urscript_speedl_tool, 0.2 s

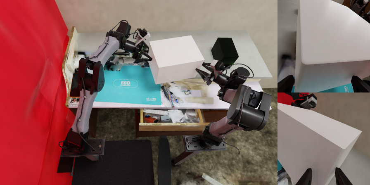R 323 664 540, -76 0 65, 62 -29 73, 38. L 67 673 633, 93 31 -17, -6 -33 -94, 92. Camera 861, 1 86 50, 100 -1 0

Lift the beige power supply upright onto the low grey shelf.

speedl(in_tool([0.013, 0.006, 0.003, 0.01, -0.01, -0.04]), a=5) # right
rq_move(152) # right
speedl(in_tool([0.013, -0.012, 0.031, 0.03, 0.01, 0.06]), a=5) # left
rq_move(2) # left
